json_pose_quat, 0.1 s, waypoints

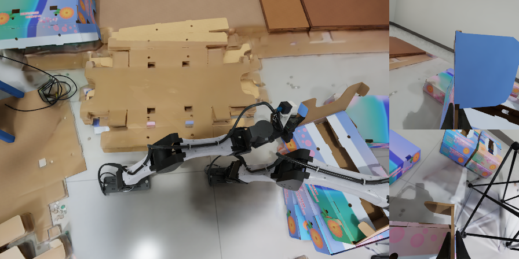R -187 -722 367, -1 -83 -56, -88 -26 40, 5. L 129 -444 330, 33 -94 12, -89 -27 37, 3. Camera -151 -29 1017, 36 -6 -93, -8 -100 3
{"right": {"position": [-0.187, -0.722, 0.367], "rotation": [0.407, 0.756, -0.454, 0.238], "gripper": 0.005}, "left": {"position": [0.129, -0.444, 0.330], "rotation": [0.541, 0.606, -0.272, 0.516], "gripper": 0.003}}

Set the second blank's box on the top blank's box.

{"right": {"position": [-0.184, -0.721, 0.368], "rotation": [0.404, 0.757, -0.454, 0.239]}, "left": {"position": [0.129, -0.444, 0.332], "rotation": [0.542, 0.605, -0.271, 0.517], "gripper": 0.000}}
